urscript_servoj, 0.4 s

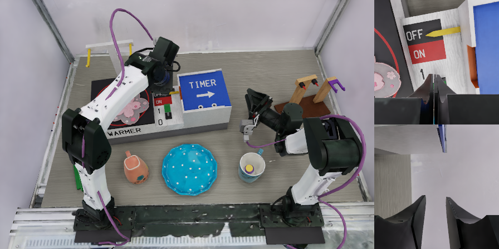R joints 2 97 23 70 -45 -89, 392 -195 146, 67 74 -4, 8 -2 100, 25. L joints -31 108 103 -55 -15 -24, 396 104 185, 56 -2 -83, -5 -100 -1, 0. Camera -193 7 938, 51 2 -86, -1 -100 -3
servoj([0.0301, 1.6964, 0.3994, 1.2212, -0.7915, -1.5555]) # right
rq_move(182) # right
servoj([-0.5491, 1.8872, 1.8003, -0.9622, -0.2703, -0.4103]) # left
rq_move(255) # left

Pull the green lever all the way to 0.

servoj([0.0275, 1.7000, 0.3882, 1.2632, -0.8191, -1.5829]) # right
rq_move(184) # right
